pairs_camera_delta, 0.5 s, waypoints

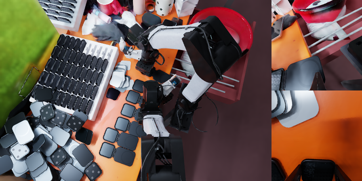R 50 -105 826, -1 31 95, 48 -83 28, 57. L 140 -31 795, 50 -52 69, 69 72 5, 0. Camera 770, 0 -29 -96

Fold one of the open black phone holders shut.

R: position x=-8 y=-12 z=-18 rotation rx=+12.1 ry=-19.6 rz=+4.2 grip=-12 | L: position x=-4 y=+14 z=+18 rotation rx=-1.9 ry=-0.6 rz=-0.1
